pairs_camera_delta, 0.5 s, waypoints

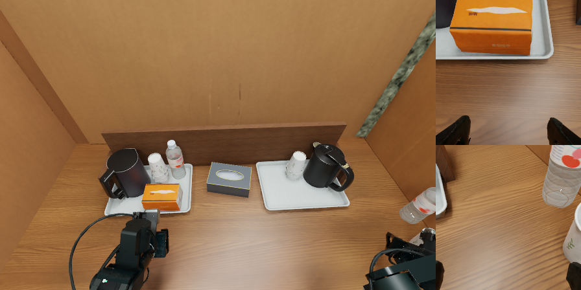R 595 308 664, 31 -25 92, 93 30 -23, 87. L -195 276 662, -1 -3 100, 100 -4 0, 54. Camera 820, -2 -69 -73

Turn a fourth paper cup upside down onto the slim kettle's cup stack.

R: position x=+105 y=+75 z=-23 rotation rx=+7.7 ry=-2.1 rz=-9.7 grip=+1 | L: position x=+0 y=+0 z=+0 rotation rx=+0.0 ry=+0.0 rz=+0.1 grip=+1
